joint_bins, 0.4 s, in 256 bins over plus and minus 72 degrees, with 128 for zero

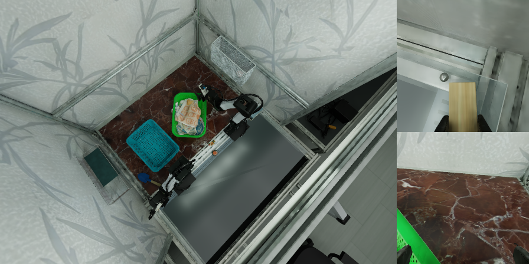R joints 9 84 23 42 13 -2, 388 -278 131, 95 -6 -32, -3 -100 9, 92. L joints 96 61 11 -1 -9 -11, -47 541 20, -21 60 -77, 94 33 0, 24. Camera -67 167 1302, 17 -16 -97, -68 -73 0

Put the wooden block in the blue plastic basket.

128 128 128 128 128 128 255 135 103 140 93 133 133 0
